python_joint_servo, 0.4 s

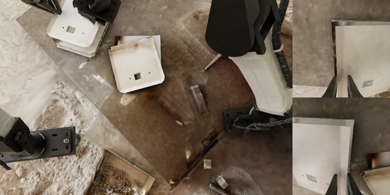R joints 52 139 127 -61 -4 77, 328 110 73, 12 27 -96, -40 -87 -29, 16. L joints -7 122 99 -71 14 18, 385 235 73, -10 -23 -97, -40 -88 25, 17. Camera -10 2 516, 21 -1 -98, -12 -99 -1
right.servo_j([0.899, 2.432, 2.216, -1.069, -0.071, 1.341])
right.gripper.move(0.016)
left.servo_j([-0.115, 2.129, 1.733, -1.248, 0.245, 0.320])
left.gripper.move(0.017)

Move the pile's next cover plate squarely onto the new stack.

right.servo_j([0.907, 2.434, 2.230, -0.967, -0.079, 1.354])
left.servo_j([-0.135, 2.161, 1.749, -1.316, 0.358, 0.348])
left.gripper.move(0.016)
